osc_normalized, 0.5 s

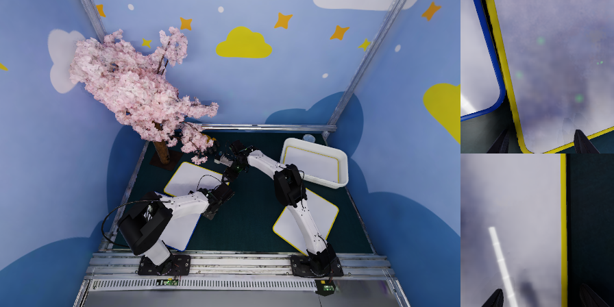R 415 70 23, -6 56 -83, 89 -35 -29, 63. L 245 134 22, 37 8 -93, 83 -49 29, 56. Camera -126 55 888, 63 -1 -78, 0 -100 1

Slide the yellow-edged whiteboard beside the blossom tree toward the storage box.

[0.047, 0.019, -0.004, 0.022, -0.037, 0.004, -0.30, -0.025, 0.014, -0.028, 0.002, 0.029, -0.020, -0.17]
